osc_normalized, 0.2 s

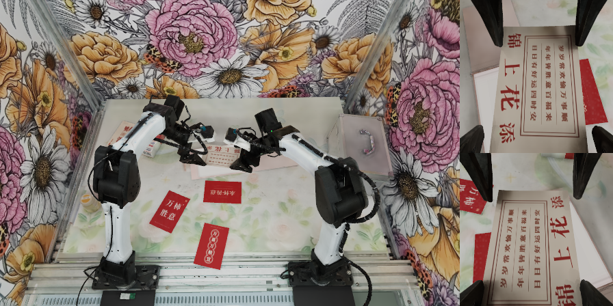R 370 -47 139, 14 69 -71, 98 -22 -2, 89. L 392 59 142, -11 -70 -71, -98 19 -2, 95. Camera -150 -13 966, 54 -1 -84, -2 -100 0

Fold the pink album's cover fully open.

[0.002, 0.001, 0.001, 0.000, 0.000, 0.000, -0.79, -0.001, -0.001, -0.010, -0.001, 0.004, -0.001, -1.00]
